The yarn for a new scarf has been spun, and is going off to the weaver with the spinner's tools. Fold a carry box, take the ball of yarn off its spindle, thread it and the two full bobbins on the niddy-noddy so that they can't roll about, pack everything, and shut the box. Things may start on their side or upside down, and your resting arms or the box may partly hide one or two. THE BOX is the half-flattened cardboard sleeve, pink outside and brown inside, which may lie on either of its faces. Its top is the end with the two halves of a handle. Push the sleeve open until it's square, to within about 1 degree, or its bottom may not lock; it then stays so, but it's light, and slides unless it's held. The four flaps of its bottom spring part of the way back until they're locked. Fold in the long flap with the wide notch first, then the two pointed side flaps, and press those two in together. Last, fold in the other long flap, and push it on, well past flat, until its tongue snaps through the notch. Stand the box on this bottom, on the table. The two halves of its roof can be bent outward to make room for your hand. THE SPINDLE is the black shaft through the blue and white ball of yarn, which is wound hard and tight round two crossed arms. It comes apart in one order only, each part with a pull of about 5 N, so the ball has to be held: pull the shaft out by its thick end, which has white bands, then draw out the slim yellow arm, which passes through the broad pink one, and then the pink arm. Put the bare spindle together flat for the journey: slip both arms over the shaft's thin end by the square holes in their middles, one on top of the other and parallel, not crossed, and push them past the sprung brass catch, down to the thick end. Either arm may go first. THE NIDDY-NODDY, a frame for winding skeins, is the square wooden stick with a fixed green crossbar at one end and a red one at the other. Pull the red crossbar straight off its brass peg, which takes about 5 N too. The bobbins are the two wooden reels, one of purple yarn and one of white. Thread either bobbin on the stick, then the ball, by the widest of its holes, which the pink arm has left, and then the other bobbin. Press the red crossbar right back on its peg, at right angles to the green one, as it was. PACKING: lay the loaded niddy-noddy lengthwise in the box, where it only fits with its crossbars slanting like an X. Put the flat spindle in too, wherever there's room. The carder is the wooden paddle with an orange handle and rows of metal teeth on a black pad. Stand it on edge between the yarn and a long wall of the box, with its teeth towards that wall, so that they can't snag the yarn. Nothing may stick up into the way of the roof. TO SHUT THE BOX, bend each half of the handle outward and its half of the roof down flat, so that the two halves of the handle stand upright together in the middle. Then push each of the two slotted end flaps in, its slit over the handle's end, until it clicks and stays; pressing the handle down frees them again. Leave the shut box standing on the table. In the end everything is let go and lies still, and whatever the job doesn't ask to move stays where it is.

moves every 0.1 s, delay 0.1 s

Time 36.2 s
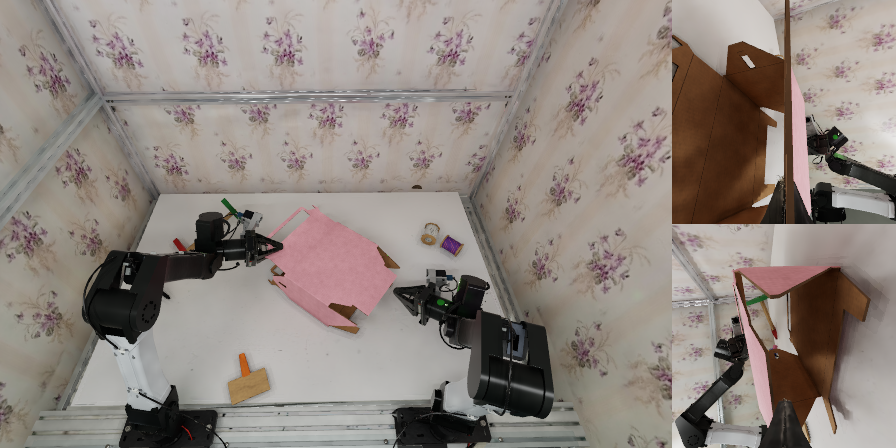C550 R545696360420524556517597483000 L470687388595520523524404483003

R502503502 L495526493491498503498
R502503501 L496526493491499503498
L496526493491499503498
L495526493491498503498
L495526493491498503498
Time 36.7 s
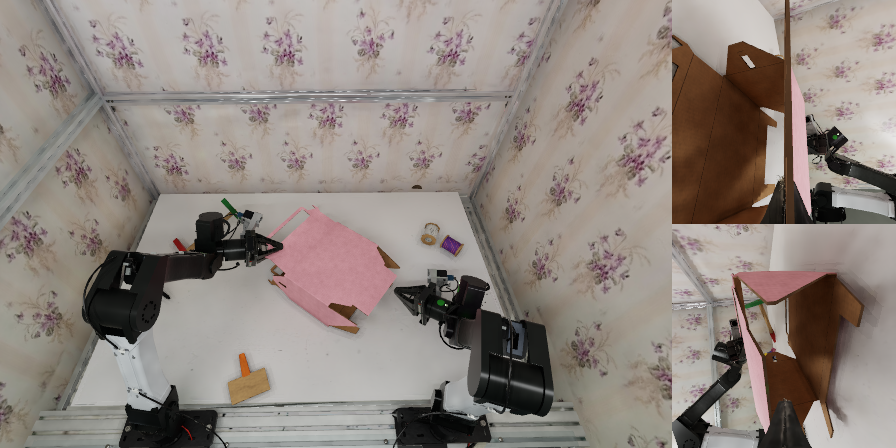C550 R546697361422525557518597483000 L470687388595520523524404483003

L496526493491499503498
L496526493491499503498
R494501504501500499500 L496526493491499503498
R489502509 L496526493491498503498
R485502513502501499500 L496526493491498503498
R483501515 L495526493491498503498
